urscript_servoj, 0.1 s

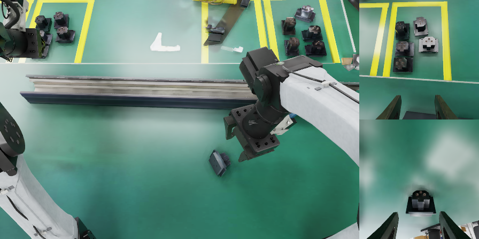R joints 20 95 63 -60 -20 83, 240 -78 66, -15 32 -94, -89 -45 -1, 56. L joints 26 118 95 -30 12 21, 495 435 116, 62 8 -78, 4 -100 -6, 45. Camera -5 1 699, 44 7 -89, 4 -100 -6
servoj([0.3566, 1.6640, 1.1082, -1.0441, -0.3523, 1.4557]) # right
rq_move(99) # right
servoj([0.4521, 2.0550, 1.6551, -0.5259, 0.2009, 0.3661]) # left
rq_move(130) # left

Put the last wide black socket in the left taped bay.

servoj([0.3624, 1.6754, 1.0993, -1.0450, -0.3716, 1.4659]) # right
rq_move(98) # right
rq_move(128) # left
